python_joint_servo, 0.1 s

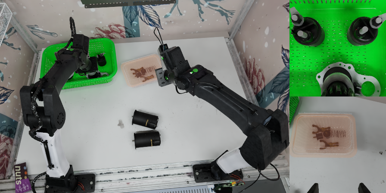R joints 31 90 76 -35 10 11, 389 -114 193, 63 18 -76, 27 -96 0, 50. L joints -10 124 104 -45 -7 -14, 520 232 89, 42 4 -91, 8 -100 0, 25. Camera -43 -7 847, 45 -3 -89, -8 -100 -1
right.servo_j([0.534, 1.577, 1.321, -0.604, 0.182, 0.187])
right.gripper.move(0.050)
left.servo_j([-0.176, 2.171, 1.821, -0.781, -0.114, -0.236])
left.gripper.move(0.025)

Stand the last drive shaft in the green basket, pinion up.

left.servo_j([-0.171, 2.177, 1.826, -0.723, -0.136, -0.239])
left.gripper.move(0.000)
